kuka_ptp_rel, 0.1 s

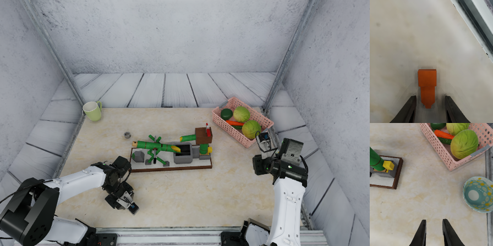R joints -25 56 52 -50 -23 -28, 258 -356 201, 66 11 -75, 16 -99 0, 21. L joints -25 82 37 -48 14 105, 151 189 16, -15 -19 -97, -77 64 -1, 39. Camera -127 -64 881, 65 0 -76, -1 -100 0

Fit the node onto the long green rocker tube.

R: GRIP(20.8)
L: PTP_REL {A1 -0.06, A2 -0.02, A3 -0.02, A4 -0.02, A5 0.00, A6 -0.01}
L: GRIP(38.4)
